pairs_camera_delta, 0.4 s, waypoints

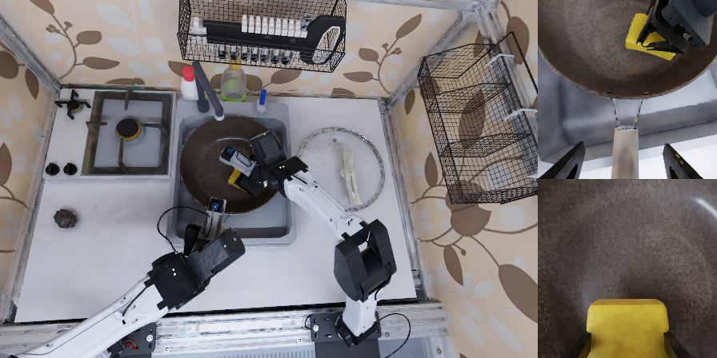R -81 -7 834, -57 6 82, 43 -83 36, 52. L -134 125 701, 1 -29 96, 98 20 6, 68. Camera 862, 12 -32 -94

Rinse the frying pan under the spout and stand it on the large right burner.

R: position x=-21 y=+2 z=+26 rotation rx=+0.9 ry=+0.4 rz=+1.2 grip=-11 | L: position x=-3 y=+12 z=+27 rotation rx=+0.0 ry=-0.5 rz=+0.0 grip=-5
